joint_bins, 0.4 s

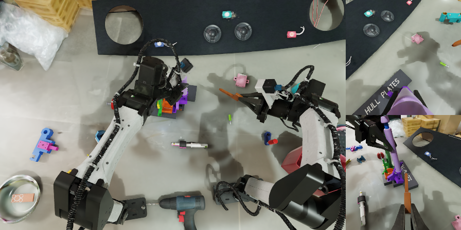R joints -35 85 63 -62 -70 -83, 304 -252 228, 57 75 -34, 79 -61 -2, 8. L joints -28 99 79 -20 26 23, 391 -66 221, 40 -71 -58, -89 -46 -4, 22. Camera 87 17 829, 30 -5 -95, -15 -99 0

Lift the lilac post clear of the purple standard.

128 128 128 128 128 128 0 128 127 128 128 127 128 0
